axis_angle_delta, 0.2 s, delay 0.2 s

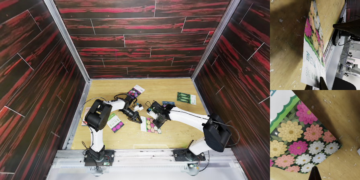R 207 -109 70, 11 9 -99, 71 -70 2, 0. L 217 18 73, -43 -74 -52, -31 -42 85, 12. Camera -126 50 892, 63 1 -78, -1 -100 -2

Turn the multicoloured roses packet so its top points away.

right position: -1.2 -1.0 8.0; rotation: -0.04 0.27 -0.96 17.2
left position: -0.2 -0.5 4.3; rotation: -0.84 0.55 -0.02 4.6; gripper: 0.0
